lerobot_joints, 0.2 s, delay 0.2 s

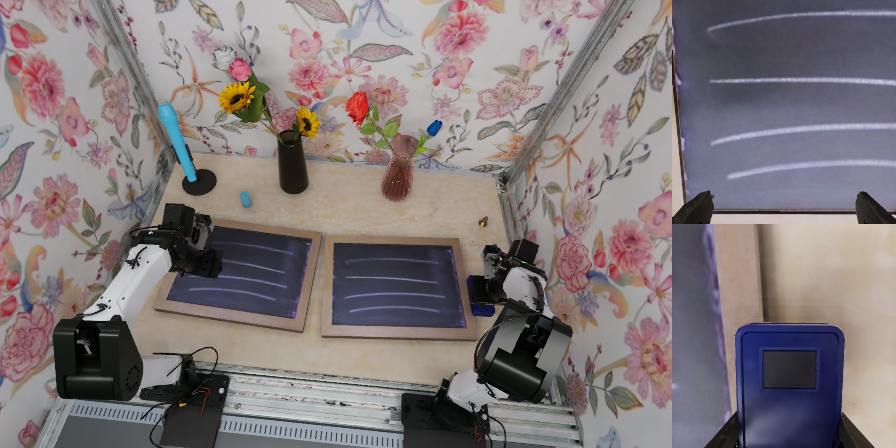R joints -24 90 53 -39 -7 -25, 288 -415 60, 27 0 -96, 2 -100 1, 52. L joints 3 75 53 -50 2 7, 274 314 116, 32 -2 -95, -6 -100 0, 80. Camera -145 -48 976, 56 3 -83, 9 -100 2
{"right_j1.pos": -24.2, "right_j2.pos": 89.7, "right_j3.pos": 52.8, "right_j4.pos": -39.3, "right_j5.pos": -6.5, "right_j6.pos": -24.9, "right_grip.pos": 56, "left_j1.pos": 3.2, "left_j2.pos": 74.6, "left_j3.pos": 52.8, "left_j4.pos": -50.2, "left_j5.pos": 2.5, "left_j6.pos": 6.5, "left_grip.pos": 85}

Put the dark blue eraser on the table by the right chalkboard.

{"right_j1.pos": -30.3, "right_j2.pos": 93.7, "right_j3.pos": 57.3, "right_j4.pos": -38.8, "right_j5.pos": -10.3, "right_j6.pos": -33.2, "right_grip.pos": 12, "left_j1.pos": 3.2, "left_j2.pos": 74.6, "left_j3.pos": 52.8, "left_j4.pos": -50.2, "left_j5.pos": 2.5, "left_j6.pos": 6.5, "left_grip.pos": 86}
